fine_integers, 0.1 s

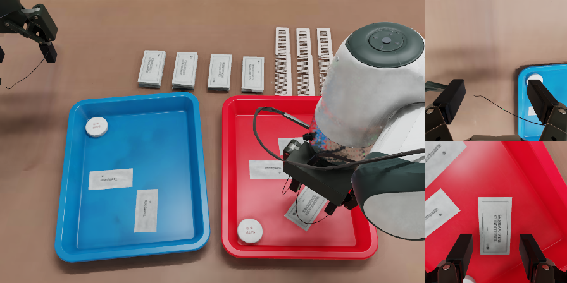R 274 -175 49, 0 -1 -100, -61 -79 1, 56. L 514 345 140, -1 1 -100, -1 -100 -1, 83. Camera -3 -5 702, 51 1 -86, 0 -100 -1
27386,-17507,4859,29566,-10156,3,5564,51395,34518,14045,-31266,98,85,8260

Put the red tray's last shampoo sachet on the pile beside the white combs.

27372,-17570,4835,29602,-10193,30,5621,51322,34632,14149,-31411,212,8,8224
